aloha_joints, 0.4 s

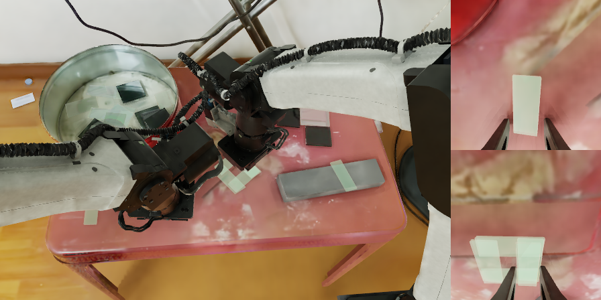R joints 39 118 81 -53 0 0, 292 -76 22, 0 0 -100, 63 -78 0, 26. L joints -52 102 55 -36 -9 -47, 213 75 14, 20 -1 -98, -9 -100 -1, 36. Camera 10 3 582, 48 -6 -87, -7 -100 3
[-0.911, 1.774, 0.961, -0.630, -0.151, -0.818, 0.39, 0.676, 2.057, 1.407, -0.923, 0.004, -0.006, 0.28]

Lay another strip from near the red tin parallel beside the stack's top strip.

[-0.913, 1.720, 0.958, -0.629, -0.152, -0.820, 0.20, 0.675, 2.005, 1.408, -0.928, 0.004, 0.003, 0.35]
